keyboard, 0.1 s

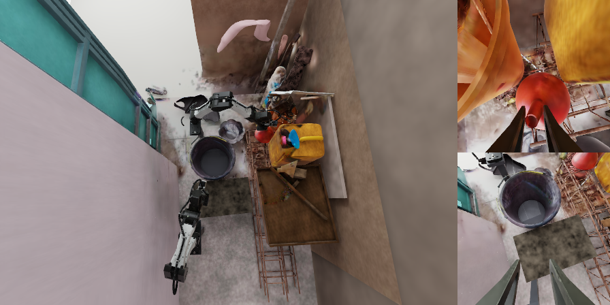R -153 1225 44, 13 83 55, 98 0 -22, 44. L 283 1394 513, 56 82 -8, -17 2 -99, 28. Camera 1711, 0 97 23, 100 0 0

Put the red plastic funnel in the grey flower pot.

L> d1 r2 x13
